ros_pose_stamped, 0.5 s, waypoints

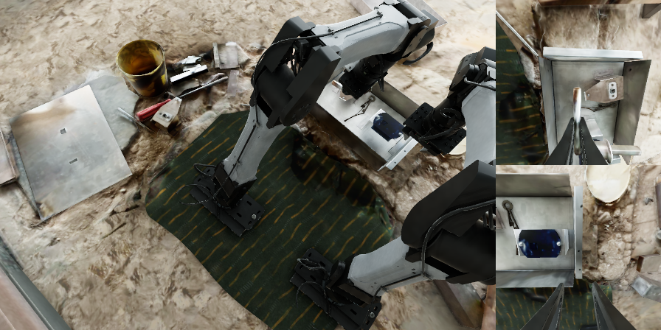R 361 -110 127, 19 -3 -98, -14 -99 0, 40. L 396 96 117, 15 22 -96, 98 -12 13, 9. Camera -118 0 688, 29 25 -92, 65 -76 0
right_pose: {position: {x: 0.3606, y: -0.1105, z: 0.1274}, orientation: {x: 0.993, y: -0.069, z: 0.095, w: 0.008}}
right_gripper: {position: 0.0403}
left_pose: {position: {x: 0.3958, y: 0.0961, z: 0.1165}, orientation: {x: -0.738, y: -0.662, z: -0.130, w: 0.030}}
left_gripper: {position: 0.0095}

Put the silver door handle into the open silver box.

right_pose: {position: {x: 0.3606, y: -0.1103, z: 0.1274}, orientation: {x: 0.993, y: -0.072, z: 0.096, w: 0.008}}
right_gripper: {position: 0.0410}
left_pose: {position: {x: 0.3949, y: 0.0979, z: 0.0534}, orientation: {x: -0.747, y: -0.652, z: -0.107, w: 0.078}}
left_gripper: {position: 0.0000}
